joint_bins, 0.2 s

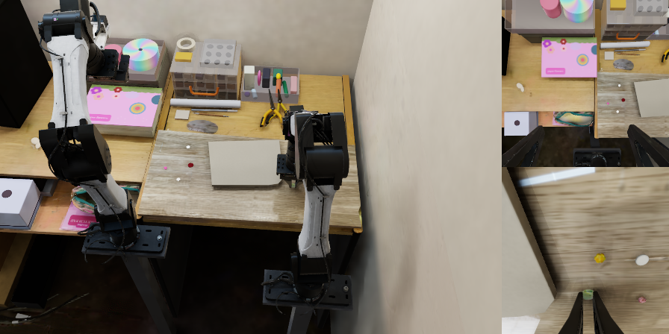R joints 7 107 63 -47 0 7, 292 -134 13, -2 0 -100, 20 -98 -1, 13. L joints 14 78 98 -84 6 12, 258 343 315, 44 11 -89, 22 -98 -1, 95. Camera -445 -221 1056, 58 17 -80, 28 -96 0

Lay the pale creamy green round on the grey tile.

143 129 153 103 128 143 11 128 128 128 128 128 128 255
